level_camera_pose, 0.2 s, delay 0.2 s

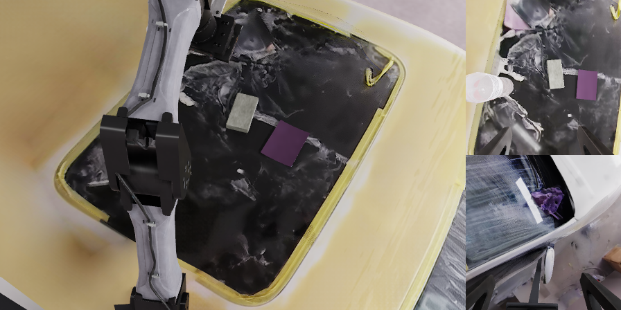R 372 575 -224, 43 88 19, 37 1 -93, 92. L -40 587 715, 15 85 50, 93 4 -36, 69. Camera 886, 0 78 62, 100 0 0
R593644194543588519537501407092 L490647429515585550593504464069

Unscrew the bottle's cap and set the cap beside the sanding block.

L477639430521576562592506462066
